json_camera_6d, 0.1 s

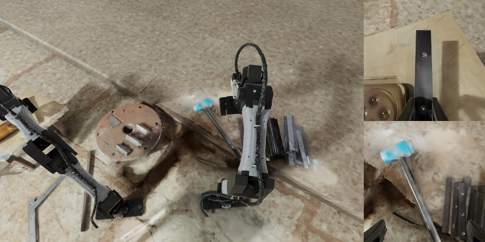R 204 -51 787, -2 8 100, 100 -8 2, 93. L -712 -48 910, -49 -4 87, 71 -60 38, 21. Camera 940, -2 -55 -84
{"right": {"position": [0.204, -0.051, 0.787], "rotation": [-0.086, -0.993, 0.075, 0.996, -0.084, 0.023], "gripper": 0.093}, "left": {"position": [-0.712, -0.048, 0.910], "rotation": [-0.503, -0.802, -0.322, 0.710, -0.596, 0.375], "gripper": 0.021}}

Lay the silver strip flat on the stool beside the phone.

{"right": {"position": [0.204, -0.051, 0.787], "rotation": [-0.086, -0.993, 0.076, 0.996, -0.084, 0.023], "gripper": 0.093}, "left": {"position": [-0.706, -0.042, 0.932], "rotation": [-0.519, -0.807, -0.282, 0.718, -0.590, 0.369], "gripper": 0.000}}
